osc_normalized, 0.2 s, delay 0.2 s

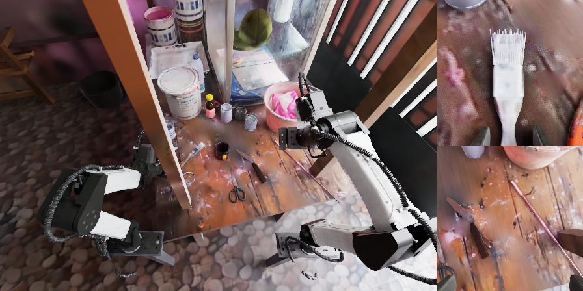R 278 -252 246, 47 -2 -88, 0 -100 2, 93. L 317 238 14, 62 -16 -76, -26 -97 0, 36. Camera -129 -5 826, 56 1 -83, 1 -100 -1

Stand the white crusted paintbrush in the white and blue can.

[0.000, 0.000, 0.000, 0.000, 0.000, 0.000, -1.00, -0.003, 0.001, 0.000, 0.000, 0.000, 0.000, 0.63]
